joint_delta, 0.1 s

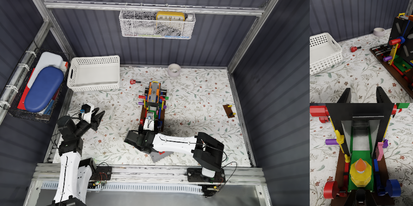R joints 71 103 68 -36 58 68, 247 1 125, 85 -10 -52, -12 -99 -1, 13. L joints 17 39 23 -5 44 17, 274 261 202, 84 -49 -24, -51 -86 -1, 34. Camera -100 -15 981, 48 -1 -88, 2 -100 2

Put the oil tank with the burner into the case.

R485503496524493474487 L500500500500500500499
